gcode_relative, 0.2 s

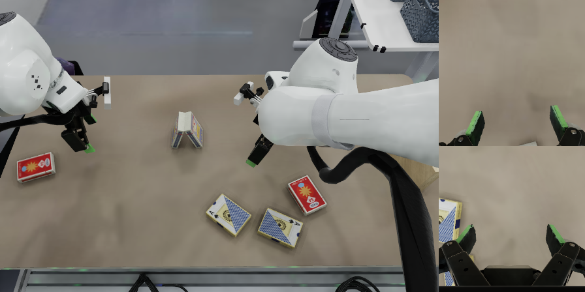R 454 -102 80, 1 31 -95, 87 -47 -15, 88. L 497 314 80, -3 -17 -98, -99 -16 6, 88. Camera 23 -5 778, 54 0 -84, -1 -100 0

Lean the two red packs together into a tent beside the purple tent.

T1 G91 G1 X-13.6 Y-19.2 Z-2.4 A-4.6 B3.0 C-5.1 S87.2
T2 G91 G1 X-7.0 Y24.7 Z-2.4 A7.2 B1.1 C1.8 S87.2
